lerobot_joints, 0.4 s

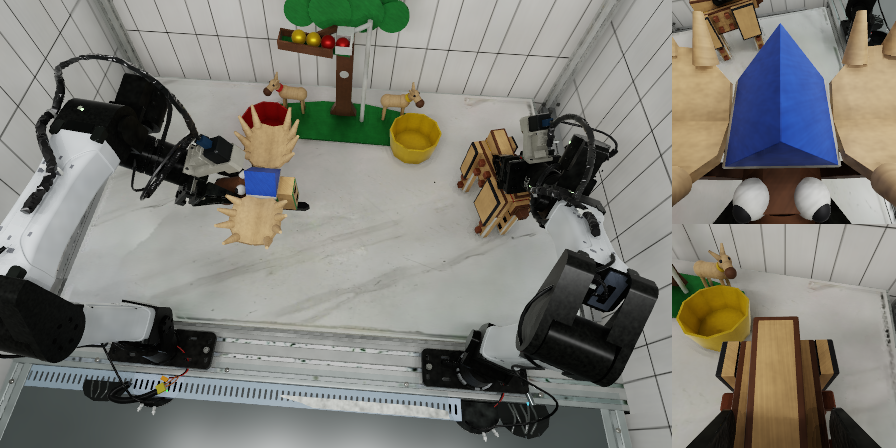R joints -20 79 47 -3 -29 -19, 395 -364 181, 84 21 -50, 24 -97 0, 56. L joints -7 72 74 -76 53 82, 217 141 281, 6 -81 -58, -99 3 -14, 41. Camera -147 -41 847, 48 3 -88, 7 -100 1
{"right_j1.pos": -20.3, "right_j2.pos": 78.8, "right_j3.pos": 47.3, "right_j4.pos": -3.3, "right_j5.pos": -29.2, "right_j6.pos": -19.3, "right_grip.pos": 61, "left_j1.pos": -6.5, "left_j2.pos": 72.5, "left_j3.pos": 74.2, "left_j4.pos": -75.7, "left_j5.pos": 53.0, "left_j6.pos": 81.5, "left_grip.pos": 44}

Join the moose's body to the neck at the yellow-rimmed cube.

{"right_j1.pos": -20.2, "right_j2.pos": 78.7, "right_j3.pos": 47.1, "right_j4.pos": -2.8, "right_j5.pos": -29.4, "right_j6.pos": -19.0, "right_grip.pos": 15, "left_j1.pos": -6.5, "left_j2.pos": 72.5, "left_j3.pos": 74.2, "left_j4.pos": -75.7, "left_j5.pos": 53.0, "left_j6.pos": 81.5, "left_grip.pos": 0}
